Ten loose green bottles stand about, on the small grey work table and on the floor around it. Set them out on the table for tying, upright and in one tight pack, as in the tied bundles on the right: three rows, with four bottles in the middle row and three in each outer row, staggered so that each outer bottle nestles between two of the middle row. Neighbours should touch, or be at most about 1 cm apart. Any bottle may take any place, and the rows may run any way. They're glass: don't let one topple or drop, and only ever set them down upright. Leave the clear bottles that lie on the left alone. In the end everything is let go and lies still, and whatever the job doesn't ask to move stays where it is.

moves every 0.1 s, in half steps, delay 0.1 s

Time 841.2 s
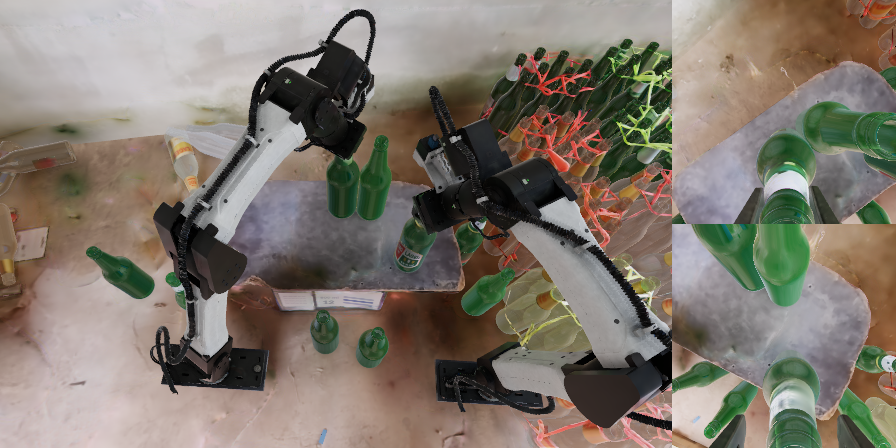C563 R541662342477589539589503546057 L504658377527588540582500443029

L506510504
hold
hold
hold
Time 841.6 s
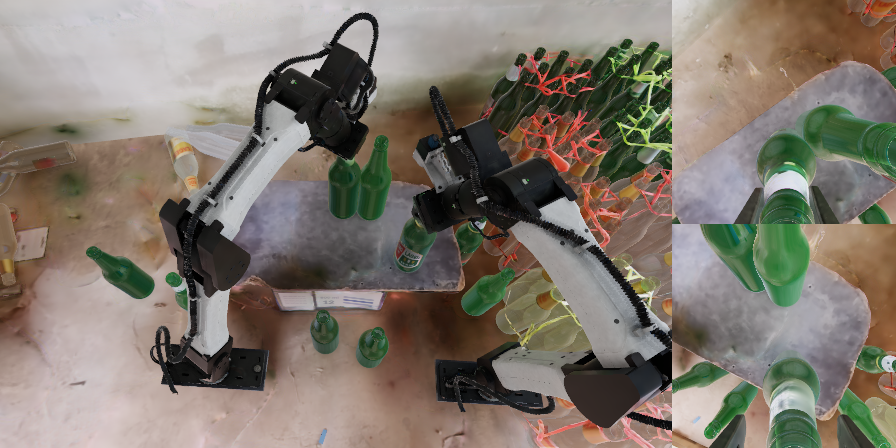C563 R541662342477589539589503545057 L505660377527588539582500443029

hold
R500498500500498500460 L500502500
R500498500500498500460 L500508500498500502490
R500498500500498500462 L502512502
R498498500500498500473 L502516502
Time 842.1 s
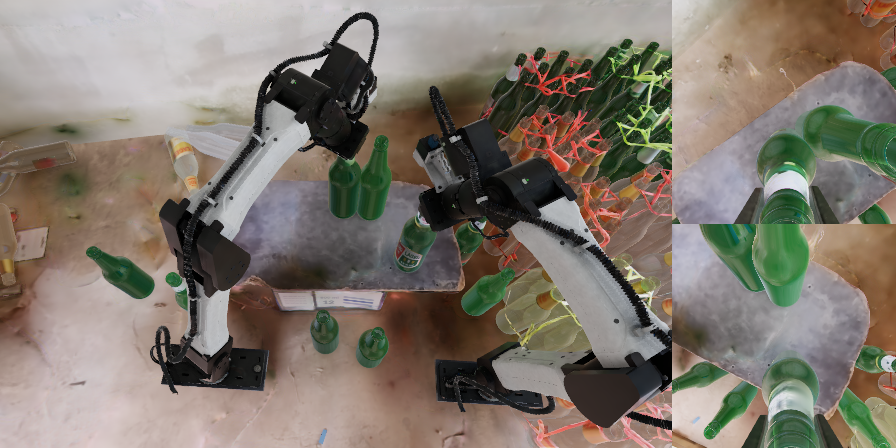C563 R541662342477589539589503545029 L505660378527588539582500443029

R498498500500498500473 L500514502
R498498500500498500473 L500510500
L498510500496500502524
L498510500496500502524
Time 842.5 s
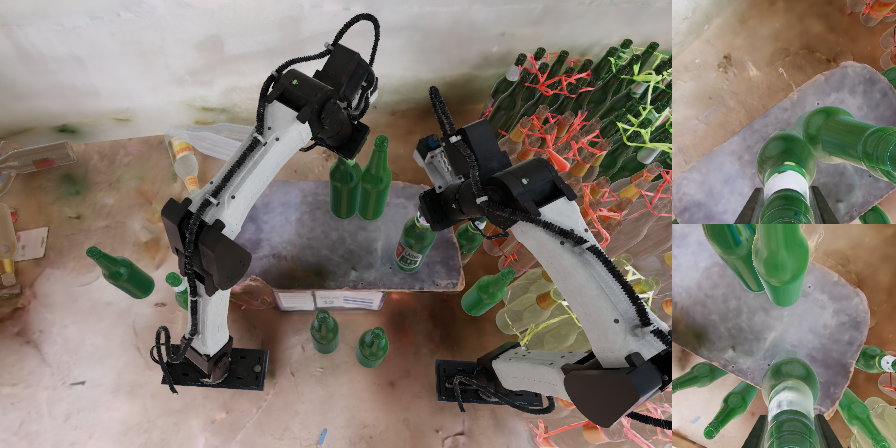C563 R541662342477589539589503545029 L506660378527588539582500443030

L498510500496500502522
L494526492492500506500
L489534486488500509500
L489534486488500509500
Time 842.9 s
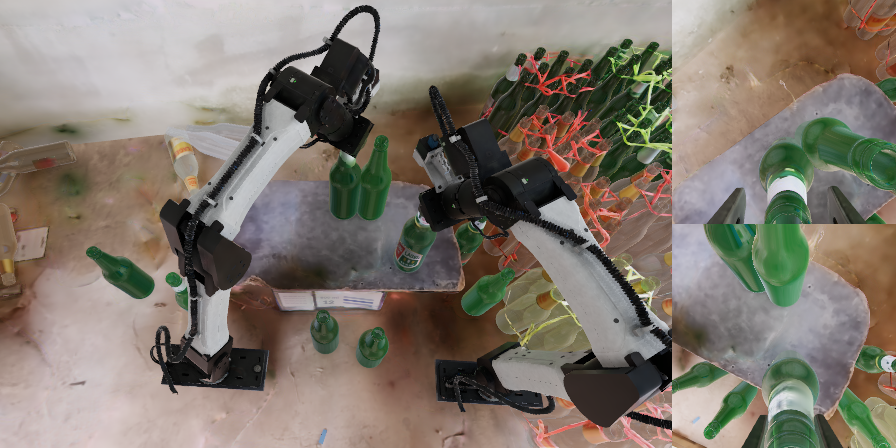C563 R541662343478589539589503545029 L507657379529586542582500443052

L489530488488500509500
L492524490490500506500
L492520490492500506500
L492502490496500504500
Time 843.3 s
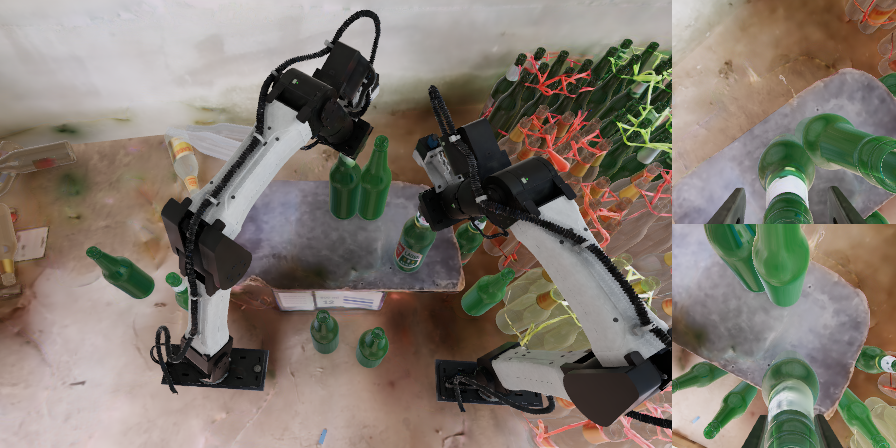C563 R541662343477590538589503546029 L506660379528587540582500443052

L494484492500500500500
R500486498 L494458494512500489500
R500474498 L496436496523500481500
R494450500 L475424479527498479500
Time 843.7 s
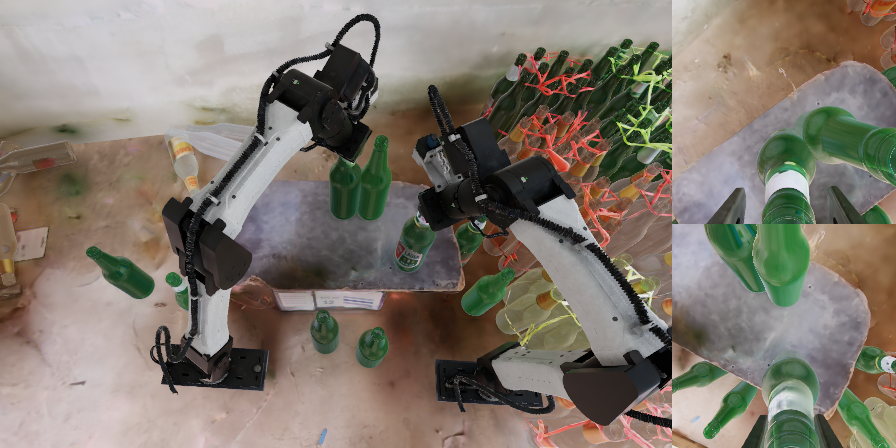C563 R541662343478590537589503546029 L505662377526589538582500443052

R490426498504498502490 L460400466533496474500
R462418510508492506490 L431386443535494474500
R435424519512484507490 L407388428533490476500
R407460526510480506490 L386408417527486481500
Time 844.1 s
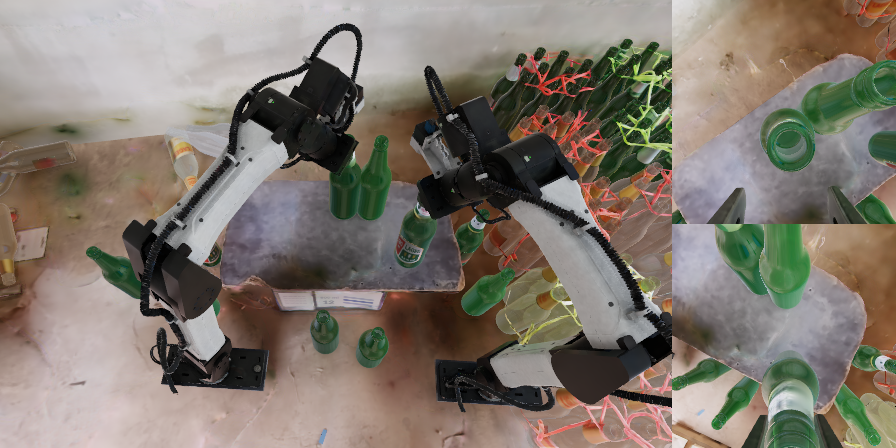C563 R536653345477590536587503549029 L495655367530584544583500444052

R393490533508480506490 L382424413521484485500
R404508538508484506490 L378456416517480487500
R412506550512490509490 L372486416514476491500
R429492557519496513490 L366522422508468496500
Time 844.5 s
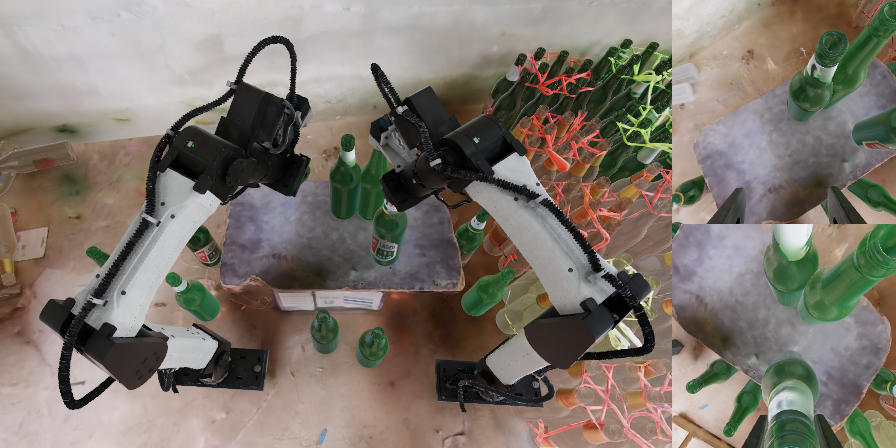C563 R522660348476593528581503559029 L475650352528580553589499454052

R437480559523498515490 L367538430508464496500
R448470550523500515490 L373558444508458496500
R458470544519502515490 L378570456510454498500
R468470534517502513490 L387574471514452497500
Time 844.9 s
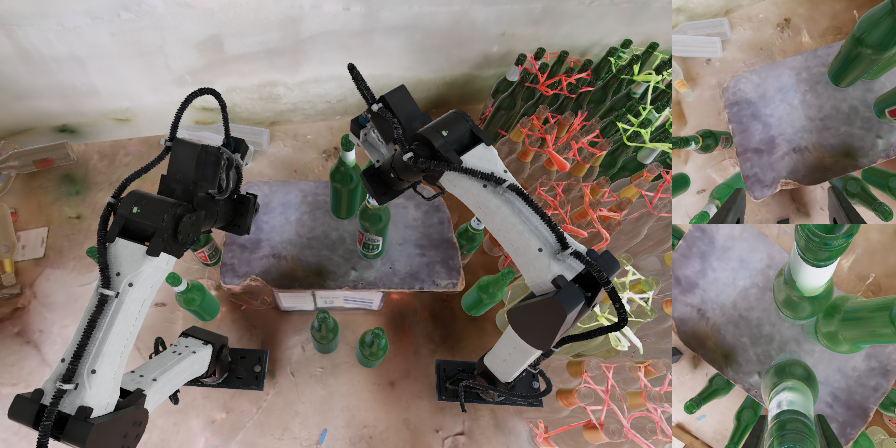C563 R516662354474592530580502560029 L452664340514582555597499476052

R475470525517502511490 L391574487520450497500
R479470521515502511490 L392574495522446499500
R479470521515502511490 L394574501524446501500
R479470521515502511490 L392572505526446503500
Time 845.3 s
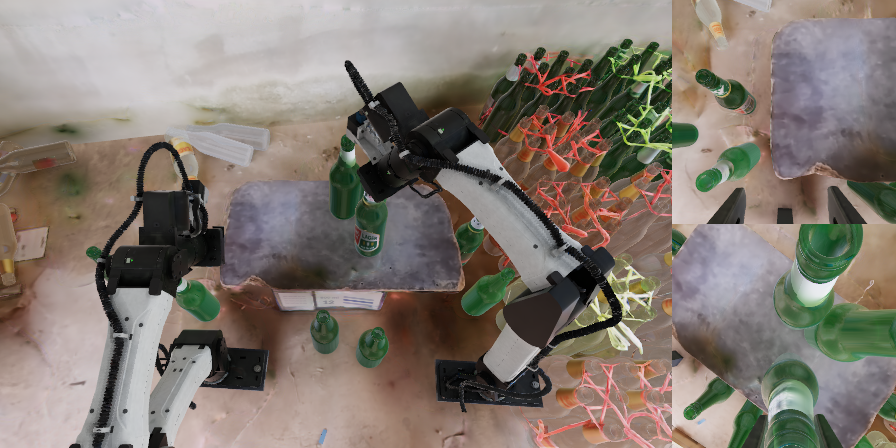C563 R516662355474591531580502560029 L434683333497584554600499507052

R479470521515502511490 L388570507526444505500
R481472519515502511490 L394558511526448507500
R487474513512502509490 L403546515526454509500
R494480508508502506490 L415526520527462511500
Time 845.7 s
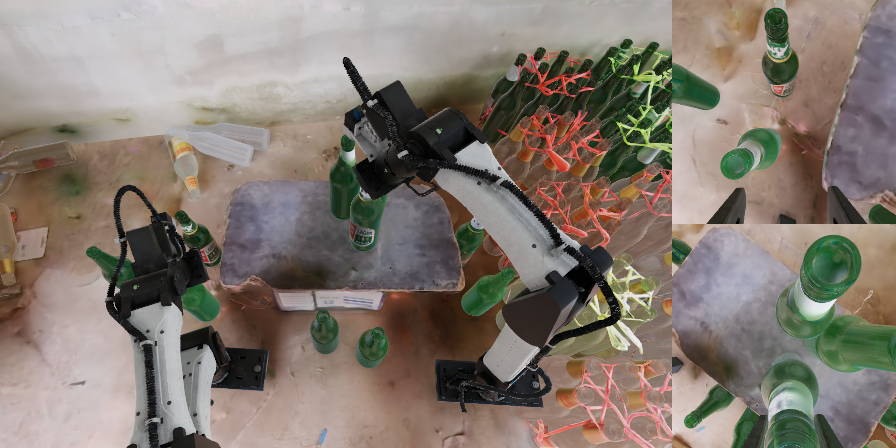C563 R513660357471589535580503561029 L418702328480584550593499538052

R500484502504502504490 L421514522527468513500
R504488498 L437496527525478513500
R506492498 L449490526523484511500
R506494498 L465480526519492511500
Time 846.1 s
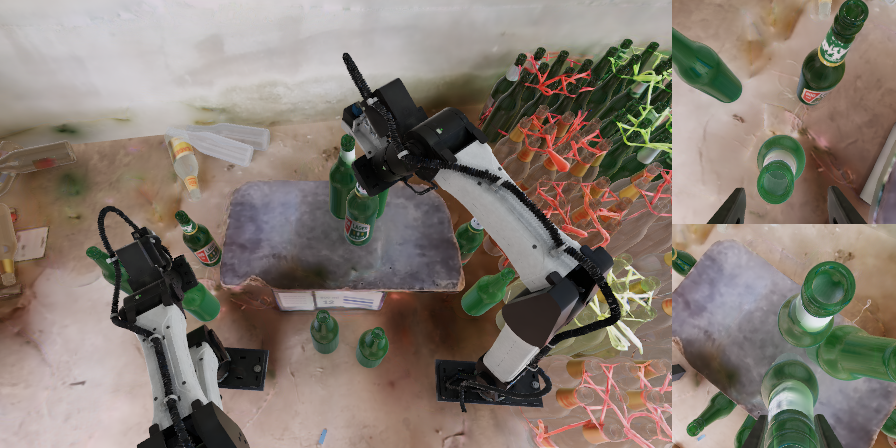C563 R512659358470588536580503560029 L409708327471582549586499551052

R506494498 L475474525519496511500
R506494496 L483474523516498509500
R504494498 L485476521514498509500
R504494498 L487478517512498507500
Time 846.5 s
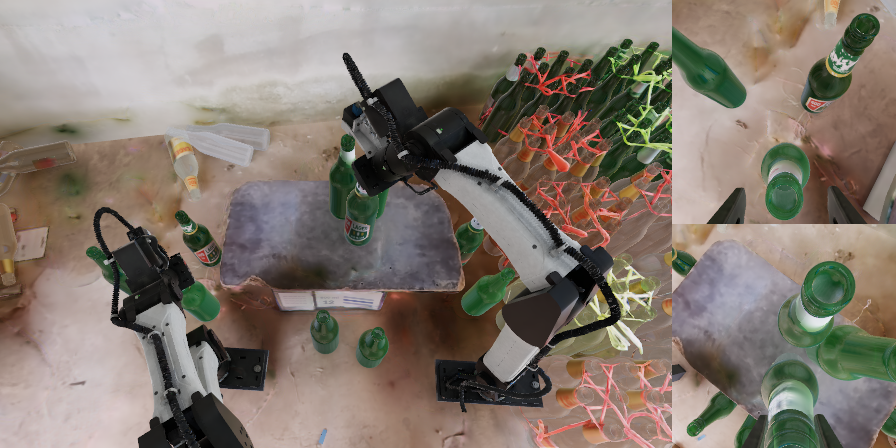C563 R512659358470588536580503560029 L408707328470581551585499552052

R504494498 L487478517512498507500
R504494498 L489480515510498506500
R504494498 L490484510508498506500
R504496498 L494490506506498504500
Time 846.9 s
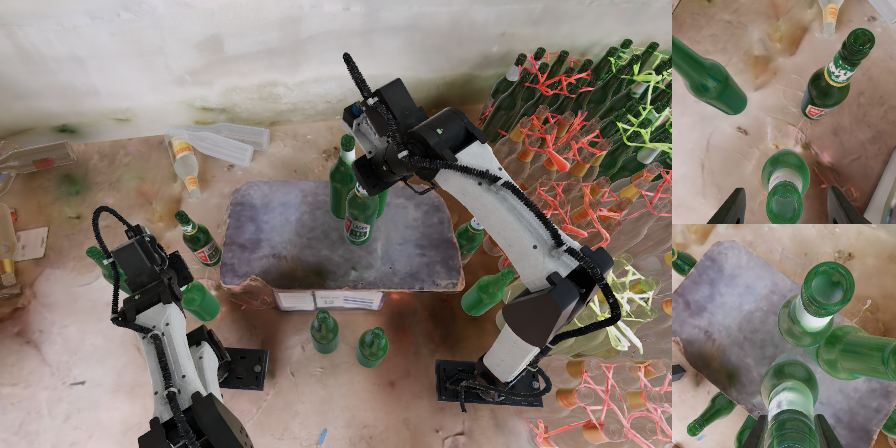C563 R512659358469588536580503560029 L407706330468578554585499552052

R502498498 L496494502
hold
hold
hold
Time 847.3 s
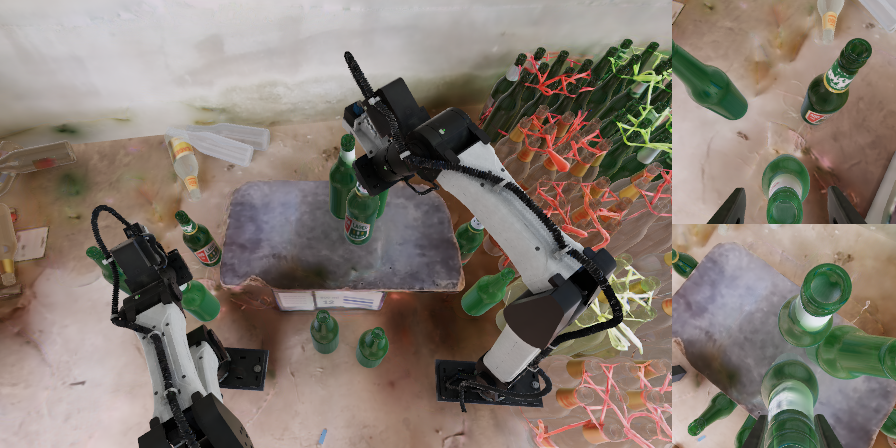C563 R513658357469588537580503560029 L406705330467577555585499552052

hold
hold
hold
hold
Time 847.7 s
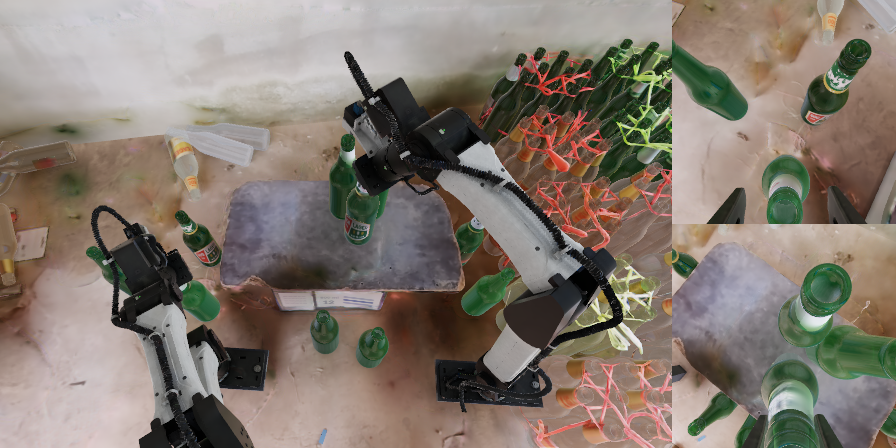C563 R513658357469588536580503560029 L406705330467577555585499552052

R500506506500502498490 L502518494492500494500
R499508514 L506536490483500489500
R497512524 L507556486475500483500
R493518530498504498490 L511572483469500481500
R491526532496504496490 L509562486473500483500
R493536532494504494490 L508546490481502489500
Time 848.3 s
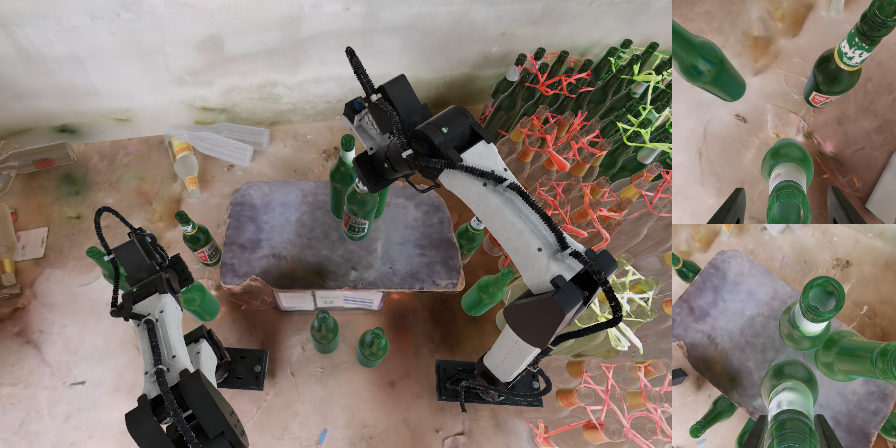C563 R512655359468586539580503560029 L408714327474587543585499553052

R497542526492504494490 L504524496492502494500
R499542520492504494490 L502510500
R499536516494502494490 L502506500
R499534516494502494490 L502506498
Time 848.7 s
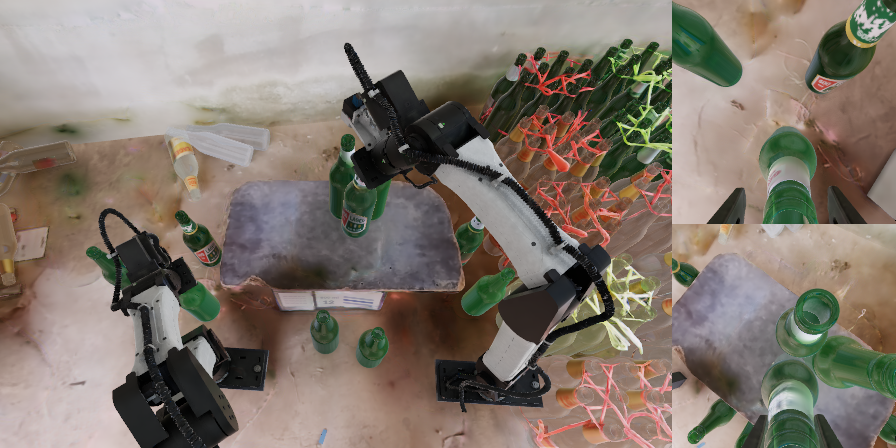C563 R512656360468587539580503560029 L408717327475588541585499553052

R499534516494502494490 L504506498
R499534516494502494490 L504506498
R499530514494502496490 L504506498
R498520510 L504504498
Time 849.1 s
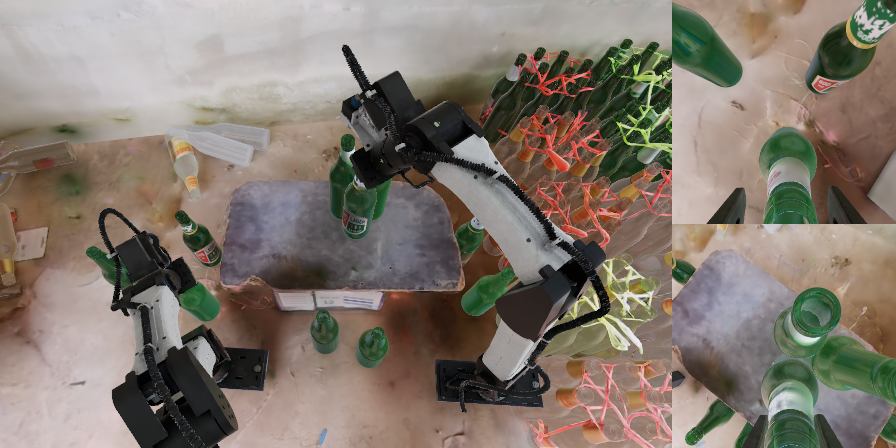C563 R511660362470588536581503559029 L408717327476588540585499553052

R500506504
hold
hold
hold
R496504502 L502502498498500498460
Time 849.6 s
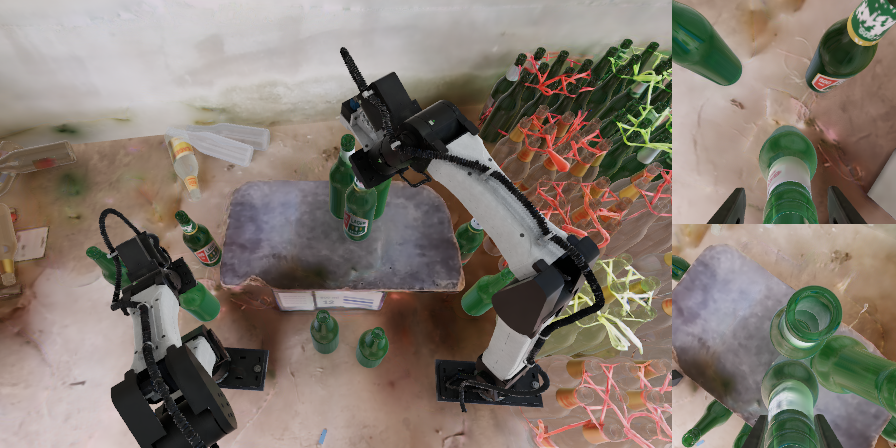C563 R512661362471589536581503559029 L408717327476589540585499553043

R496508502500500500490 L502502498498500498460
R496512502 L502500498498500498466
R496514502498500498490 L500500498498500500473
R498516502 L500500498498500500473
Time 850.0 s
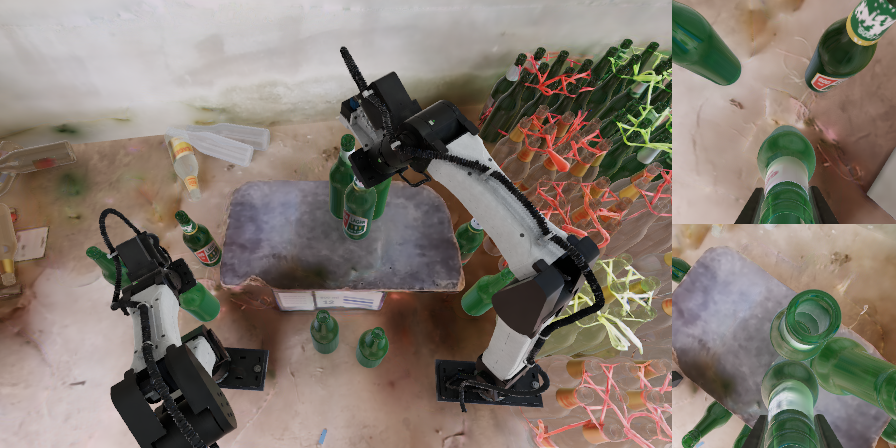C563 R511661362470588536581503559029 L408717327476589540585499553028

R498516500 L500500498498500500473
R498516500496500498525 L500488498
R498514500496500498525 L500474498
R498514500496500498522 L500442498
R504520494494500494500 L500410500
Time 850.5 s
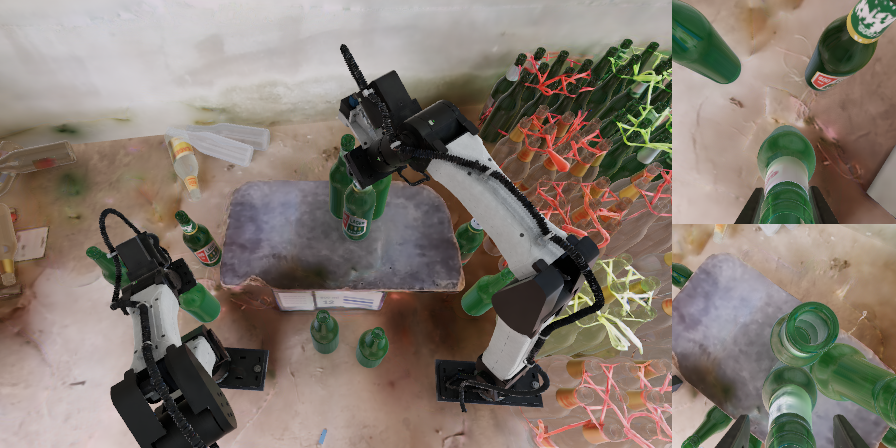C563 R510660364469587538581503559052 L409717326478590537585499553028

R506508492494500494500 L496364508
R506494492496500494500 L491328516510500508490
R508464492506500498500 L491310518512502507490
R514440489514500499500 L499310512512502505490
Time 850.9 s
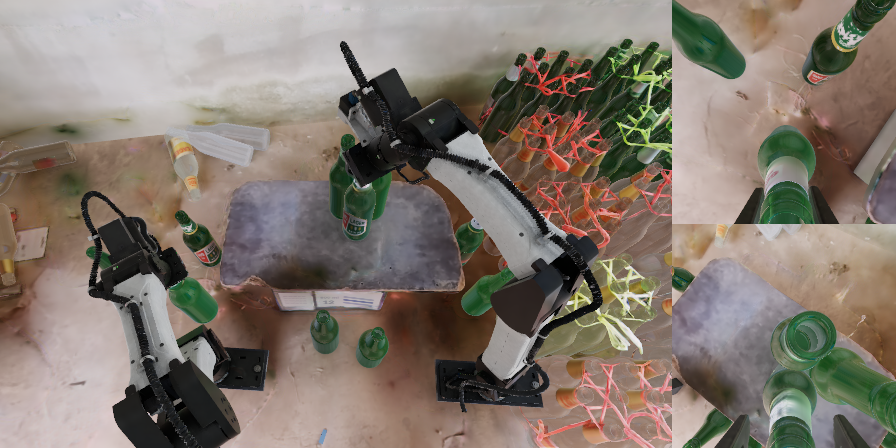C563 R510657365468586540581503559052 L408696327478590537585499553028

R545438484512506497500 L508320504506506504490
R577434480510512498500 L516330499502506502490
R625444474506522498500 L522338505500512500490
R661458473504532496500 L526342509502514502490
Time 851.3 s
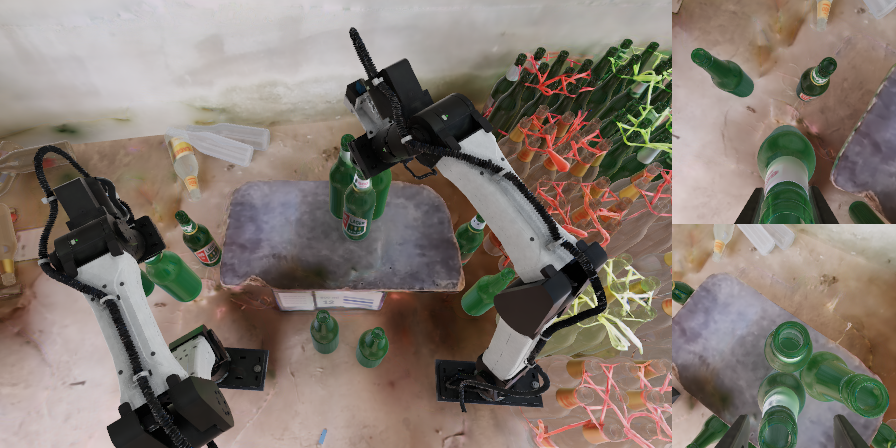C563 R516650366469582547584501554052 L408669330478589539586499551028

R679496470498538494500 L543360520504524502490
R673530470494538492500 L562378531504534502490
R657566477492538492500 L598412540504552502490
R642580487496538494500 L624438544506562502490
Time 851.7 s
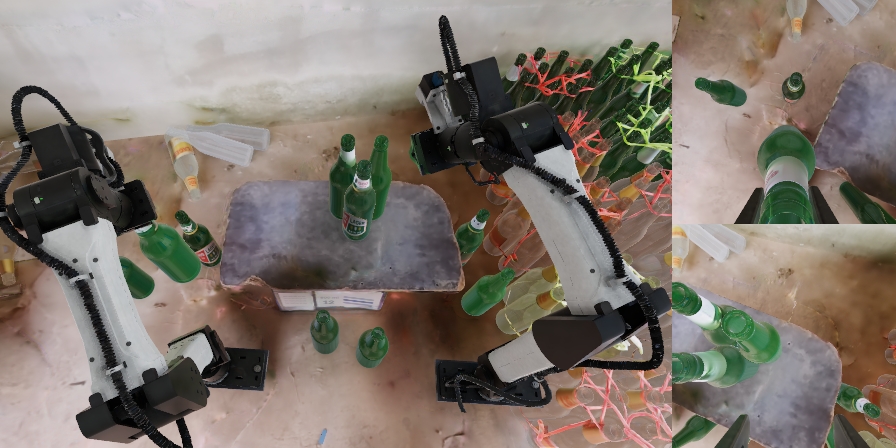C563 R545650363482583552595500532052 L417650336486589542594499534028

R624594498500534496500 L642466543508568502490
R610600507504532498500 L646480543510568502490
R599608513508528498500 L644488547514562501490
R589612520510526498500 L645490555518558499490
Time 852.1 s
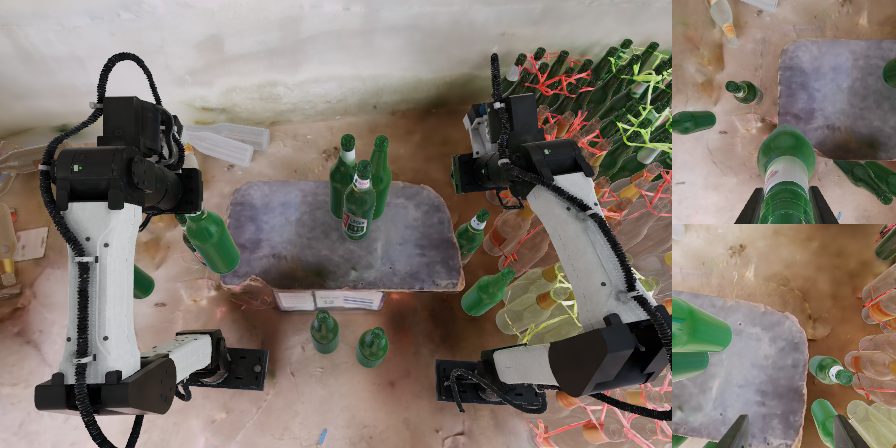C563 R568672363495586550600500510052 L445651341507592539599499486028

R581612524512524497500 L645492565522550497490
R577610528514522497500 L646492577524544495490
R569600531514518497500 L642494582526536493490
R562596531512516497500 L640490580526530491490
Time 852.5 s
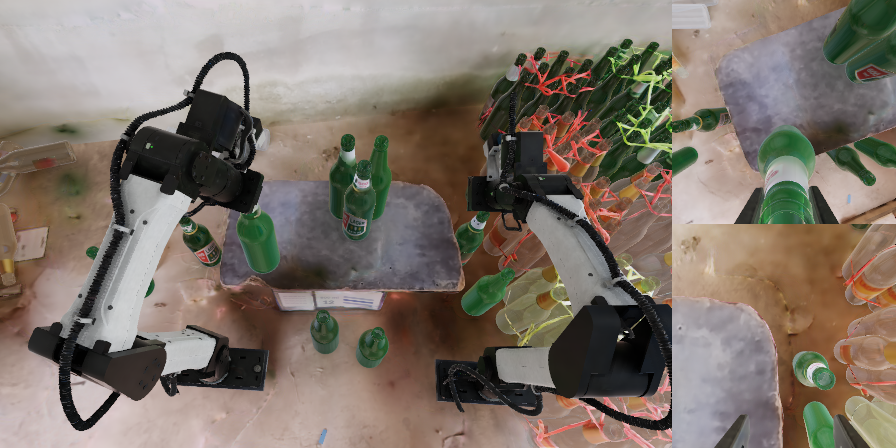C563 R579689364501585552600500497052 L466656346516593534592499460028

R547586530508512498500 L626480574528522489490
R537578522506508498500 L615470571527518487490
R527556515504506498500 L599464563527512485490
R520542507 L591468558523510485490
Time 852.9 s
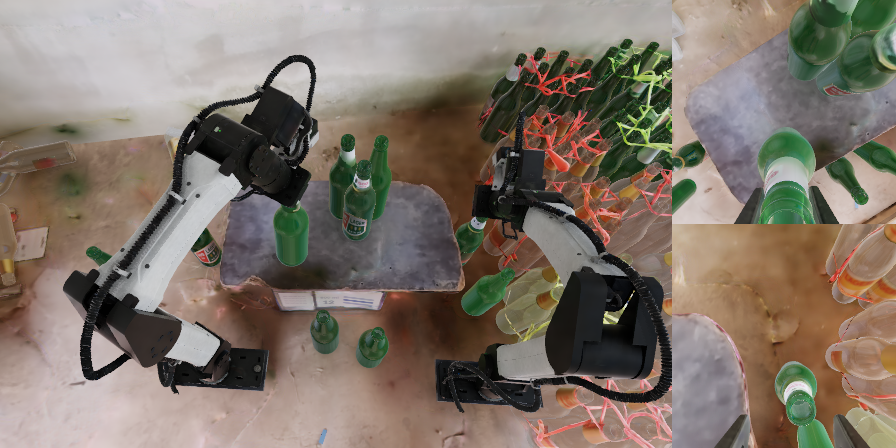C563 R586701368505584554600500490052 L482660353518592534585502447028

R510528502 L574468549521506483490
R506524494 L564470543519504483490
R501522488 L550470538517502481490
R501524484494498498500 L544470534515500481490
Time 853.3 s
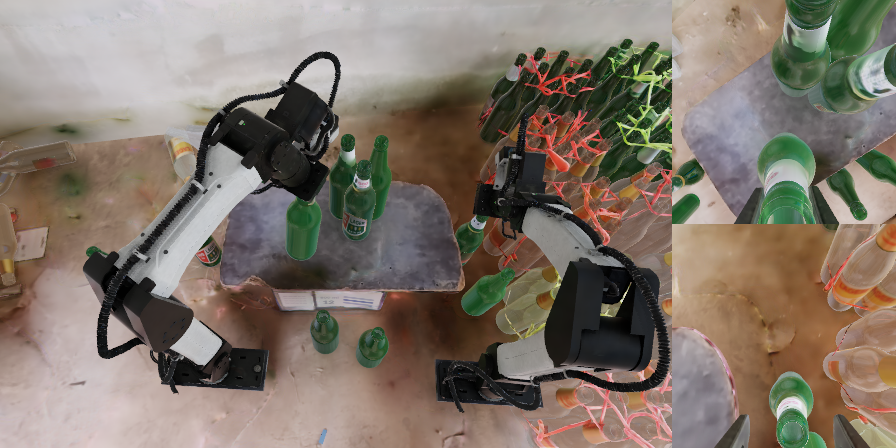C563 R587701371506581558599500489052 L487660355519592535583505444028

R499526482492498498500 L542470532515500481490
R499528480492498498500 L539470530515500481490
R501522482492498498500 L539470530515500481490
R502514490 L539470530515500481490
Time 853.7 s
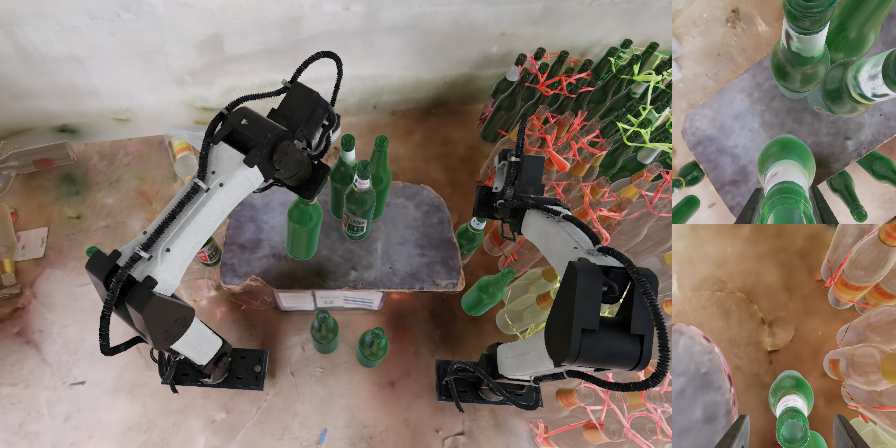C563 R587704369506583556599500489052 L487660356519591536583504444028

R502506496 L535470528515500481490
R500504496 L527470523513500483490
L515472513512500489490
L502476508508498496490
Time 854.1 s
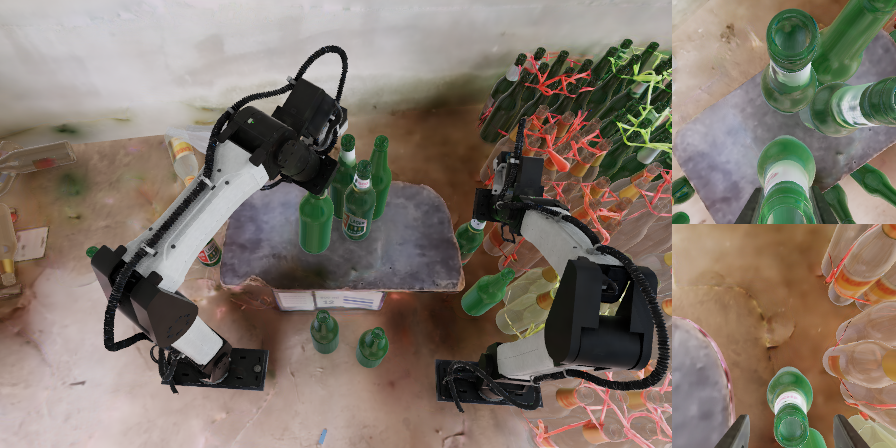C563 R587704369506583555599499490052 L492658359526588539583500444028

L496484502
L492490500
L492498498
L492498498
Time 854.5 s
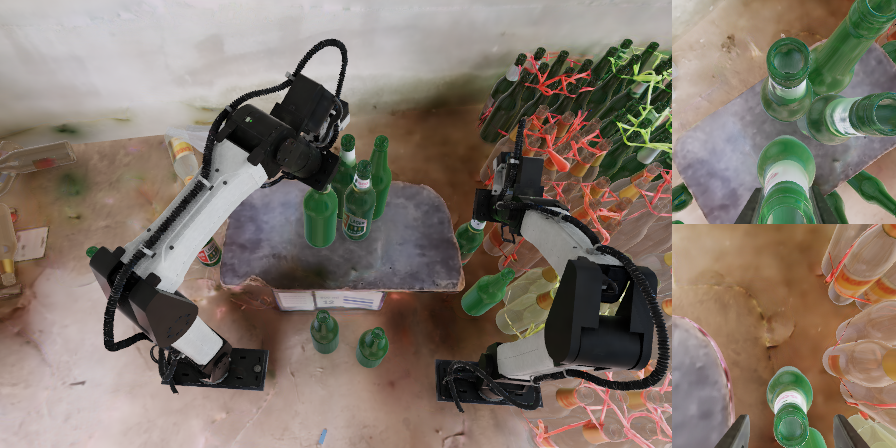C563 R587704369506583555599499490052 L493657360527587541583500444028

L492498496
L494498496
L494498496
L494498496
L494498496
L494498496
L496498496
L496498496
L496498496
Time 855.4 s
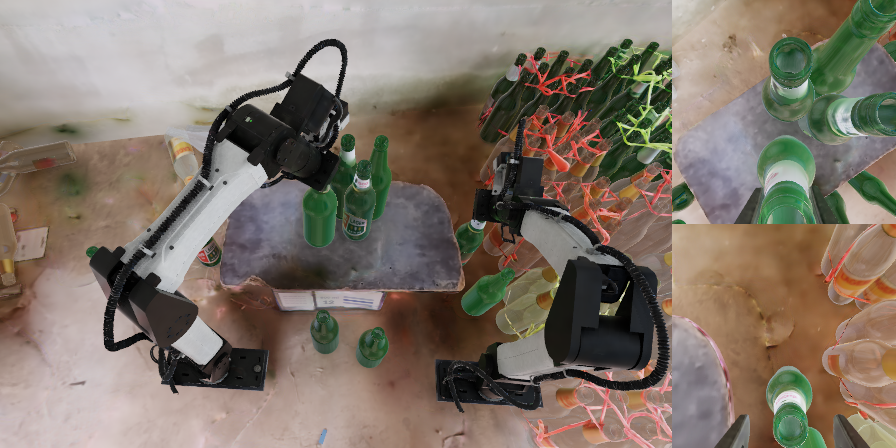C563 R587704369506583555599499490052 L493657360526587541583501445028

L498498496
hold
hold
hold
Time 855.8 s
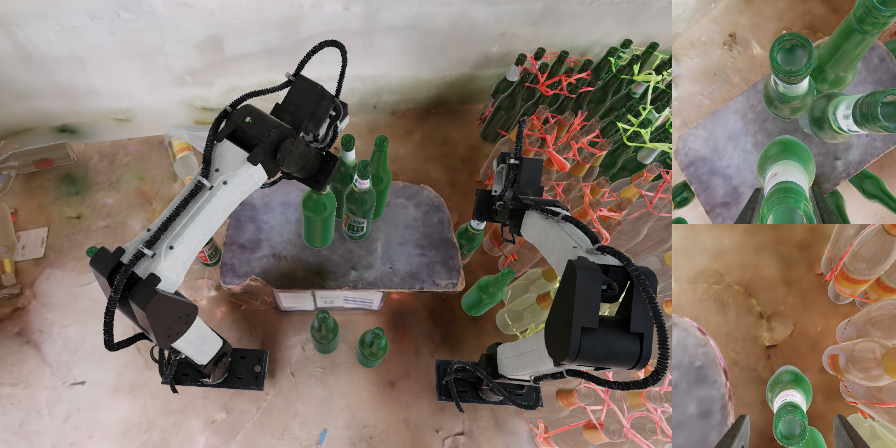C563 R587705369506583555599499490052 L492657359526588540583501445028

hold
R500514498496500500500 L500496496508502496490
R500530496490500500500 L500494492512502491490
R500550494484500501500 L500496490515502487490
R500564490480500501500 L504502496515502487490
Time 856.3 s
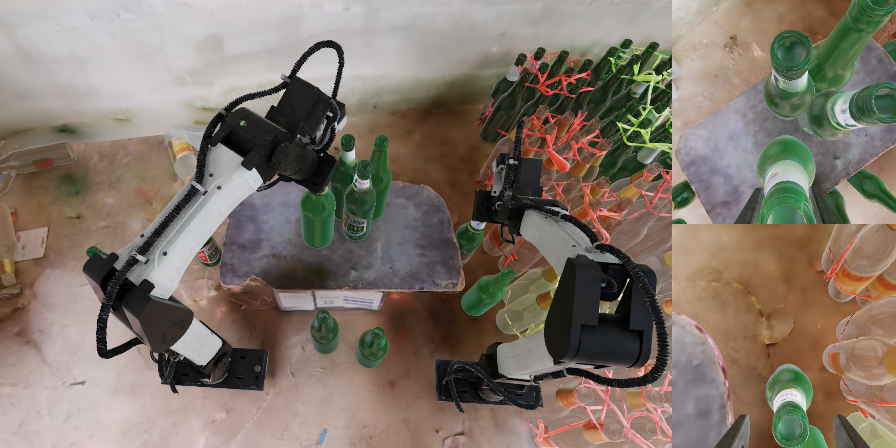C563 R587709368506586550599499490052 L490655356528585544583501445028

R502554492484500501500 L510506508514502489490
R502540496488500501500 L517508517510502492490
R500520500494500500500 L519508519508502494490
R500510502 L519508517506502496490
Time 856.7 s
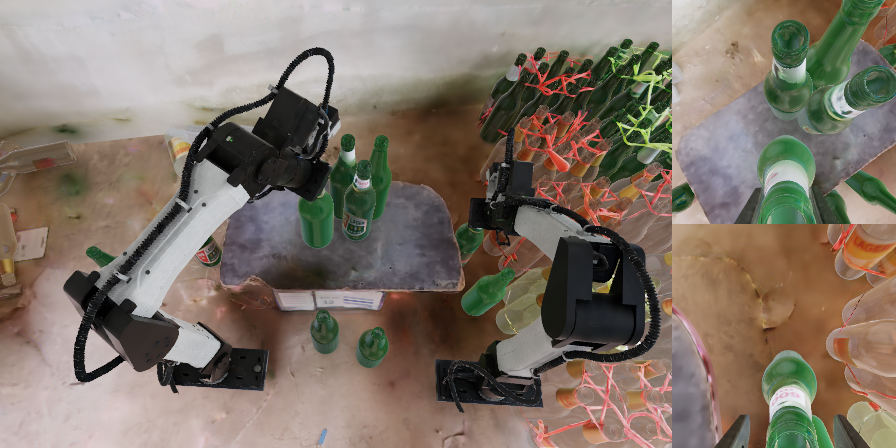C563 R587715366506589544599499490052 L490654356530584546583501445028

R500502504 L517510515506502496490
R502502504 L515510513
R502502504 L511506512
R500502504 L506498510
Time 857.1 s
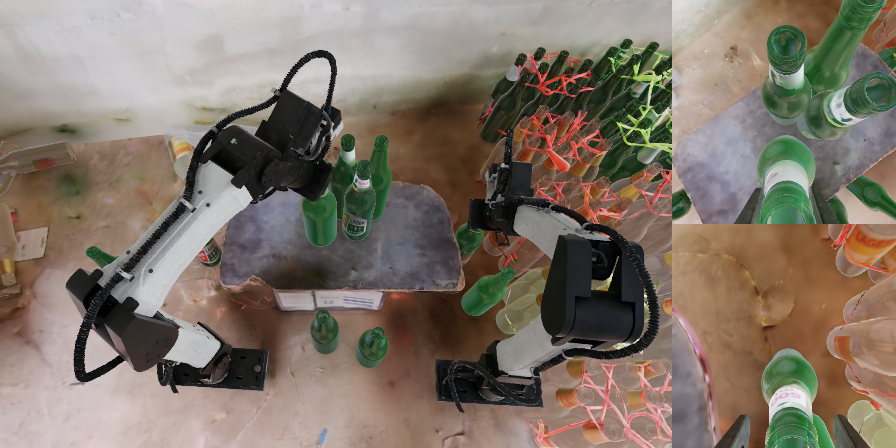C563 R587716366506589544599499490052 L491656357531583547583501444028

R500500504 L506496506
R500500504 L502498504
R500498504 L500500500
R500498504
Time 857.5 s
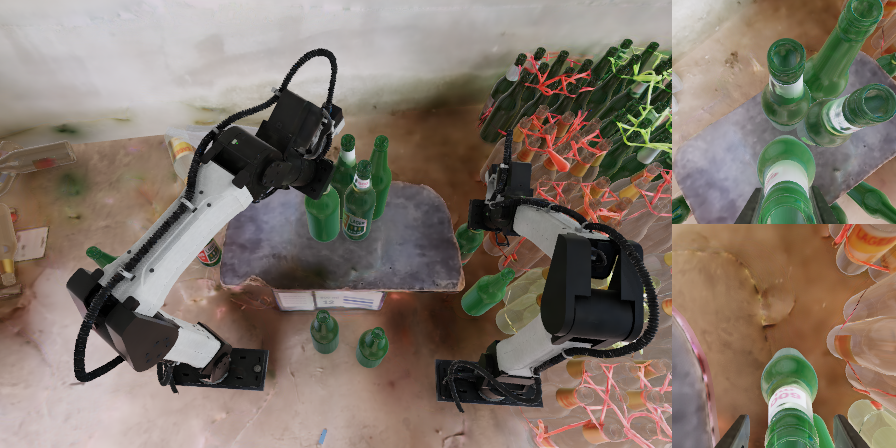C563 R587716366506590544599499490052 L492656358532581548583500444028

R500496504
R500496504
R500496504
R500496504
R500496504 L504506504
R500496504 L511510512496500502490
R500496504 L517514519
R502496504 L523520527494502504490
R500496504 L525518529496502504490
R500496504 L525508527
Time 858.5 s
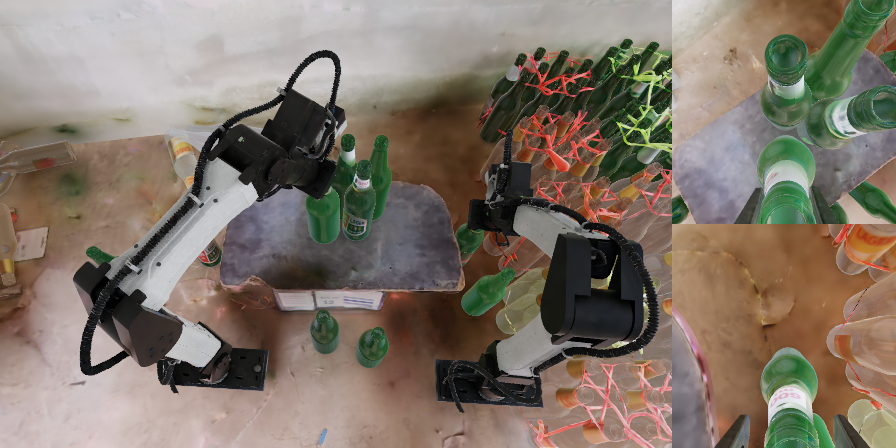C563 R587716366506590544599499490052 L494659360530584546583501444028

R500496504 L517496519
R500496504 L515488515
R500498504 L515490513
R500496504 L513494513
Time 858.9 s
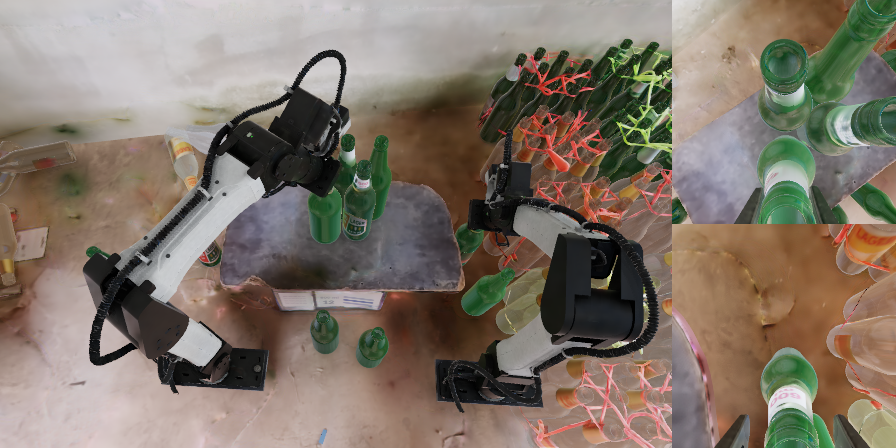C563 R587716366506590544599499490052 L494659360530584546583501444028

R500496504 L513494513
R500498504 L511496512
L506496508
L504498502
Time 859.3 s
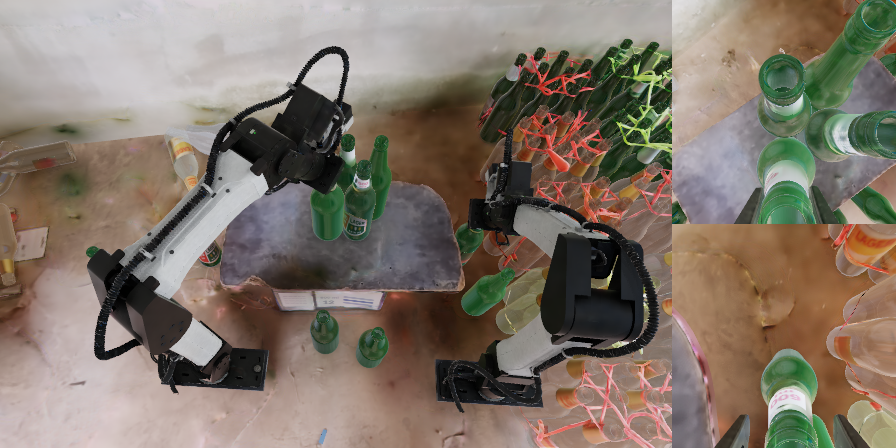C563 R587716366506590544599499490052 L496659362531583546583501444028

hold
hold
hold
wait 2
R500500500500500500460 L500506502498498502490
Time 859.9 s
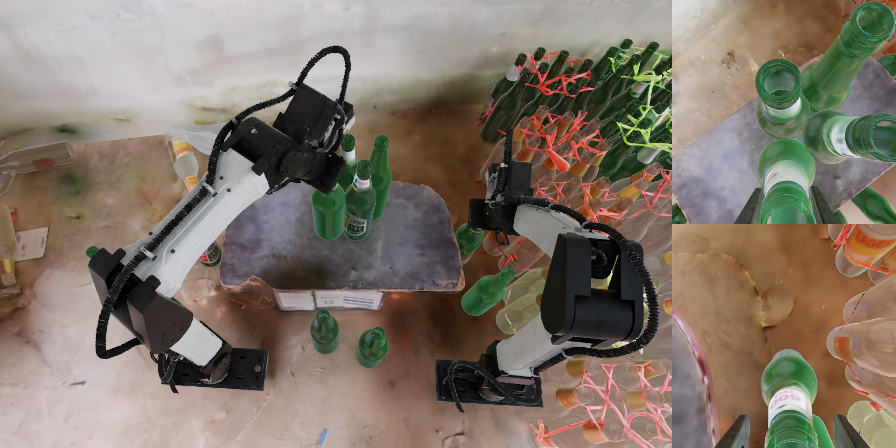C563 R587716367506590544599499490052 L496659362531583546582501443028

R500500500500500500460 L500510504496498502490
R500500500500500500467 L500514504
R500500500500500500473 L500514502496498502490
R500500500500500500473 L498510500
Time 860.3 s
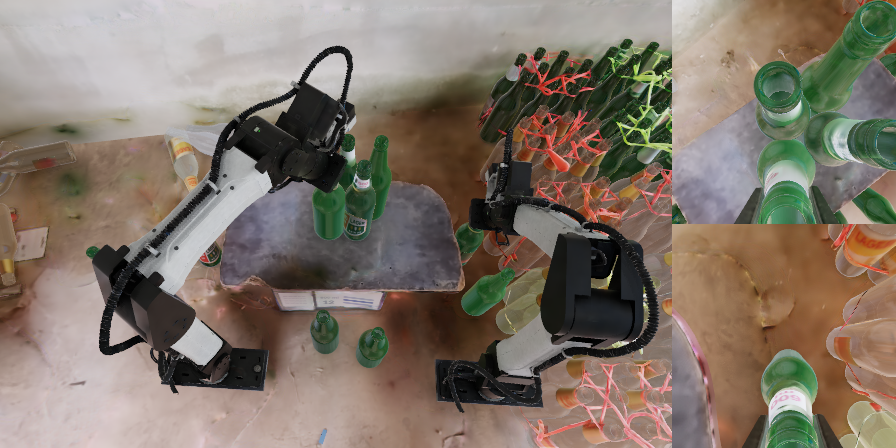C563 R587716367506589544599498490028 L497660363530584545582501443028

R500500500500500500473 L498508500
R500488500 L498508500496500502525
R500476500 L498508500496498502525
R500444500 L498506498496498502522
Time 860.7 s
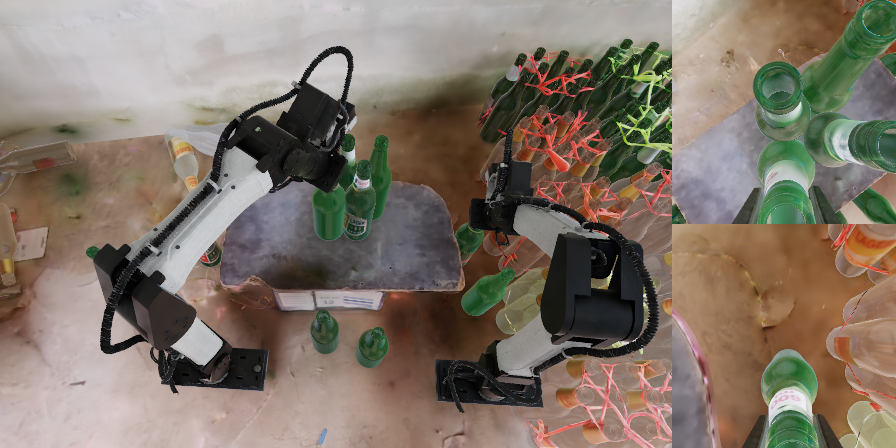C563 R587716366506590544599498490028 L498658364532582548582501443051

R500412500 L492524490490498506500
R502366502 L487520485488500507500
R504326506510500502490 L487506487490500506500
R504298502514500501490 L489476482498504500500
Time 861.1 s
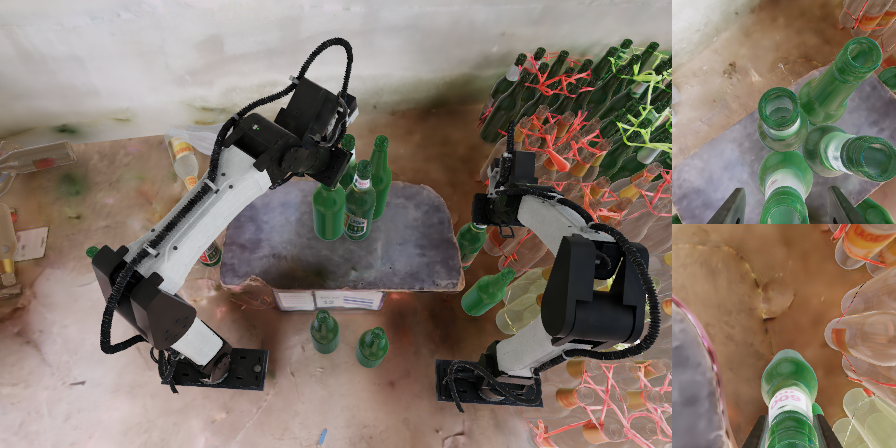C563 R587706366505592539599498490028 L498656365533581549582501443052

R504292494512502501490 L489448478504506496500
R505302478508502502490 L489444442502512496500
R504316462 L488446406500518498500
R504328448500500504490 L485466357496528500500
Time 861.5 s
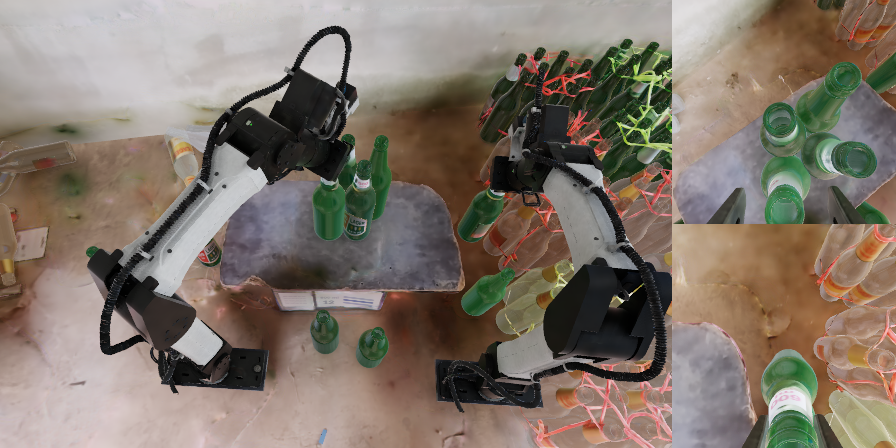C563 R589676370506589546599498489028 L499649363536577552581501441052

R499336442 L486482322494536502500
R471362441498492506490 L481526311492542506500
R443390441498482506490 L479562315488544511500
R397438445494466508490 L479606339489542513500
